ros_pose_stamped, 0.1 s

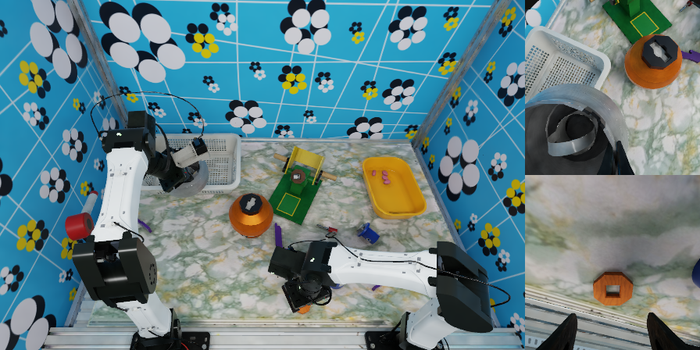R 106 -42 55, -1 0 -100, 37 -93 0, 65. L 365 270 246, 33 -42 -84, -87 -48 -10, 5. Camera -126 86 876, 62 -2 -78, -1 -100 2
right_pose: {position: {x: 0.1062, y: -0.0418, z: 0.0553}, orientation: {x: -0.982, y: -0.191, z: 0.003, w: 0.001}}
right_gripper: {position: 0.0654}
left_pose: {position: {x: 0.3651, y: 0.2704, z: 0.2458}, orientation: {x: 0.819, y: -0.500, z: 0.262, w: 0.097}}
left_gripper: {position: 0.0053}

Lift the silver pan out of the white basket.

right_pose: {position: {x: 0.1062, y: -0.0418, z: 0.0553}, orientation: {x: -0.982, y: -0.190, z: 0.002, w: 0.002}}
right_gripper: {position: 0.0647}
left_pose: {position: {x: 0.3251, y: 0.2754, z: 0.2179}, orientation: {x: 0.817, y: -0.511, z: 0.224, w: 0.144}}
left_gripper: {position: 0.0000}
